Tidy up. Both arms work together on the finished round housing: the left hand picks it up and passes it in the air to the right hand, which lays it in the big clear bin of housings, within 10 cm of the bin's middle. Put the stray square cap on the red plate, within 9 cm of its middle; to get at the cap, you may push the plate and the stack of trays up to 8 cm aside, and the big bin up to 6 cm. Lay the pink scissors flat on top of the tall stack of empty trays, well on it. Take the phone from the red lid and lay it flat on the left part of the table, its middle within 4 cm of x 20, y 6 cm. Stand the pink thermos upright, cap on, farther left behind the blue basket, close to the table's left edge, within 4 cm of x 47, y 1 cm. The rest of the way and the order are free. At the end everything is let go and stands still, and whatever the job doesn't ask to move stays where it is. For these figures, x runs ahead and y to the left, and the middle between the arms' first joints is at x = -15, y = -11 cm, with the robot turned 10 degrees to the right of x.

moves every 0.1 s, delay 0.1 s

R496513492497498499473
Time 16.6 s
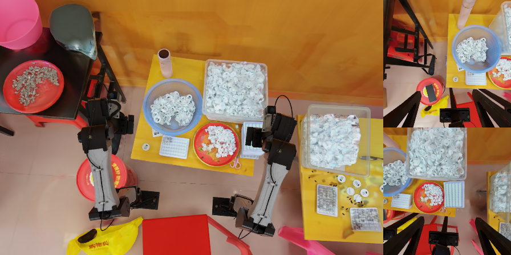C572 R569740321503588547600500494092 L435736334504586551600501491092

R491525485494496498473
R485538475491493497488
R481543470491491496500
R481547466490491496500
R481549466489492497500
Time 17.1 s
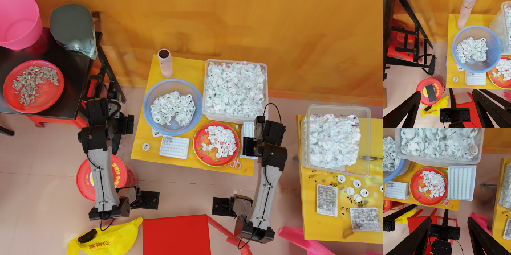C572 R562758310499594533600500502066 L435736334504586551600501491092

R483551470488492497500
R485553473487491497500
R489554481492494498500
R492554486499497498500
R494553492503499500500
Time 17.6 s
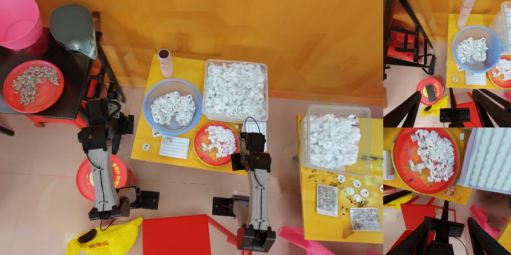C572 R557780300498598518599499512066 L435736334504586551600501491092

R495553496504500501500
R498545500
R499537499501500500500
R499519500
R499509499
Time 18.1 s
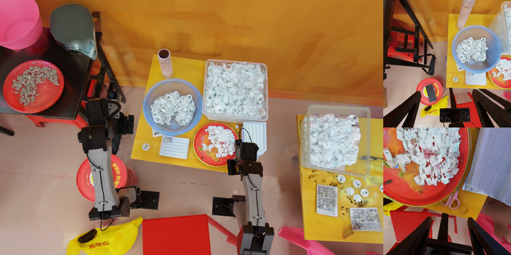C572 R556801299499598522599498512066 L435736334504586551600501491092

R499501501
R499500502
R499500502
hold
hold
hold
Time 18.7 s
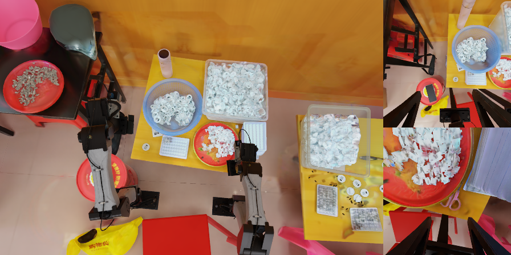C572 R556801299499597523599498512066 L435736334504586551600501491092

hold
hold
R503509503505494501500
R505517507509488501500
R504525503506487502500
R500526501503487502500
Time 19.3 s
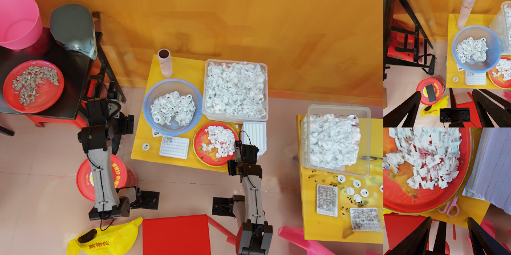C572 R558807302498595530598497517066 L435736334504586551600501491092

R496524502501490502500
R495520502500493502500
R496511501500496502500
R497506498
R498505496
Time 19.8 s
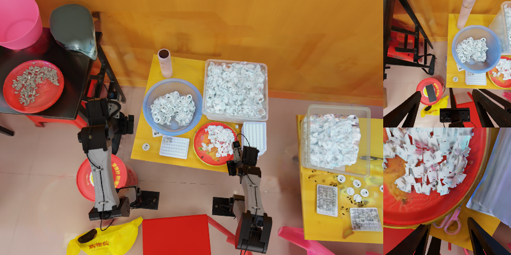C572 R557812304495594533597497524066 L435736334504586551600501491092

R498505496
R498505496
R498505496
R498505495
R498505495
R499505492
R499505489
R499506489498498501500
R498506489497498501500
R498506490497498501500
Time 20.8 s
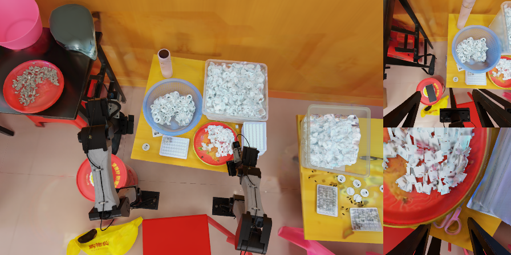C572 R557812304494594534597497524066 L435736334504586551600501491092

R499506490497498501500
R499506490497498501500
R499506490496498501500
R499506491496498500500
R499506492497499500500
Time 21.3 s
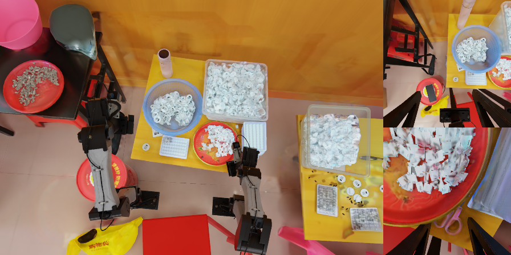C572 R557812304494594534597498525066 L435736334504586551600501491092

R499506492497499500480
R500506491496499500480
R501505492497500499490
R501504495498500499495
R501504494497500499495
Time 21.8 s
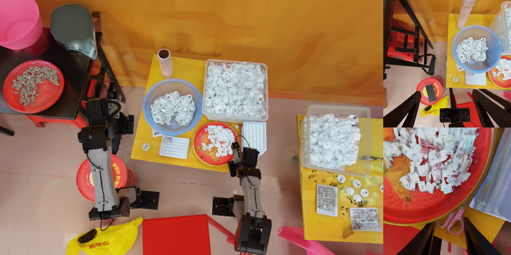C572 R556813304492594534597499526051 L435736334504586551600501491092

R501505494497500499495
R502504495498500499505
R502504495
R501491497500500498500
R501478500502501496500
R500483486500501497500
R498487482501501498500
R498475490505501499500
R498464496506501500500
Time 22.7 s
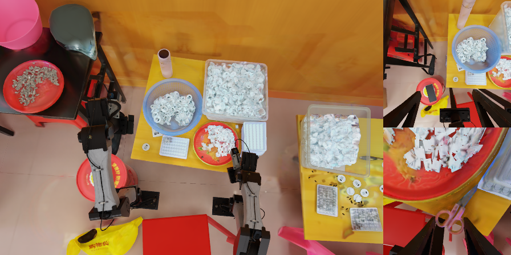C572 R555811292494597525596499526051 L435736334504586551600501491092

R499460507507501500500
R500456517509501500500
R501464520510501500500
R500474518509501500500
R500479517509501501500
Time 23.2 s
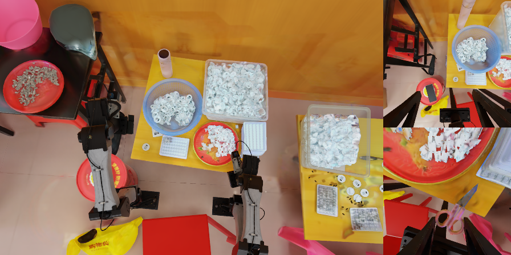C572 R555803289494597525596500526051 L435736334504586551600501491092

R500480516508501501500
R500480517508501501500
R500480517508501500500
R500483514507501501500
R500490508505501501500
R499495505
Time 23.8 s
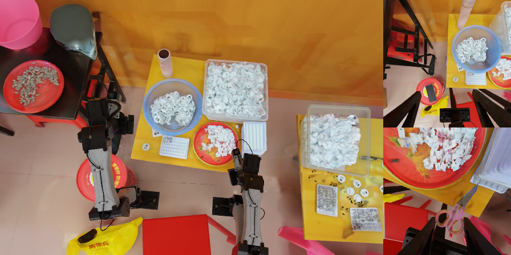C572 R555799292493595530596499526051 L435736334504586551600501491092

R500498503
R500498502
R500499502
hold
hold
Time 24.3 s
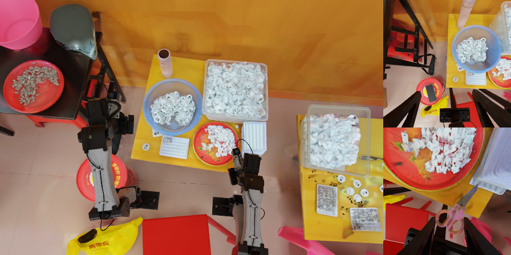C572 R554799293493595531597499526051 L435736334504586551600501491092

hold
hold
R499487500499498501500
R498475499498496502500
R498454501499494502500
R499443502499492502500
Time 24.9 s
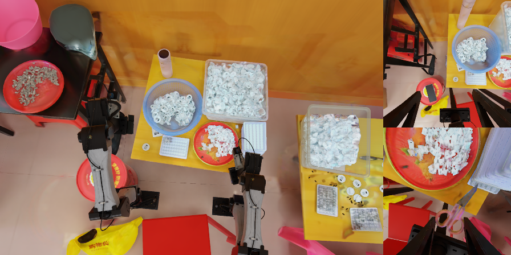C572 R554790293491595530596501527051 L435736334504586551600501491092

R504440510501489501500
R509444517501487500500
R519469532501485500500
R528490544502483500500
R532506548501482500500
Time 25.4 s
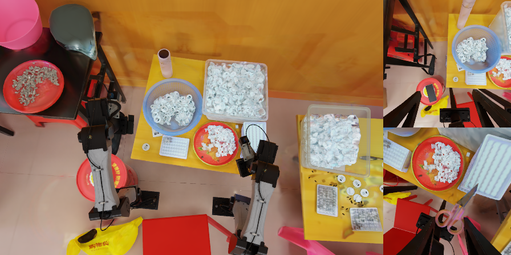C572 R561770303488594531594500535051 L435736334504586551600501491092

R532509547500480500500
R530508545501480500500
R530508545502479500500
R519523528500484501500
R509536513497488502500
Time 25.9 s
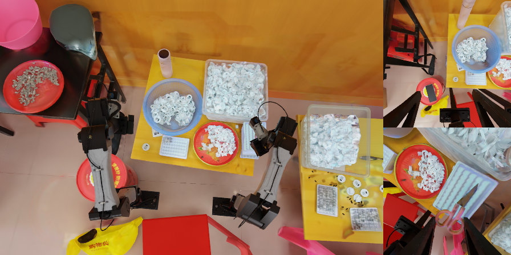C572 R575775323483594528586500552051 L435736334504586551600501491092

R500529501497493501500
R497522496497496499500
R496515494497497499500
R496513492496498500500
R495512491496498500514
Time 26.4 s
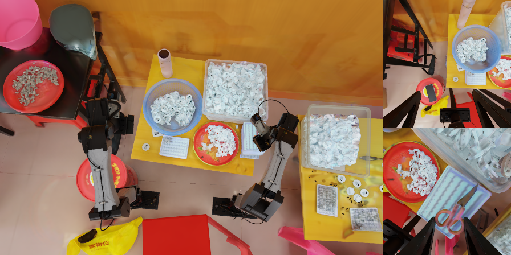C572 R577779327483594530584497555051 L435736334504586551600501491092

R495512491496498500513
R495512490496498500508
R495512490495498500500
R496508492497498500500
R498504496
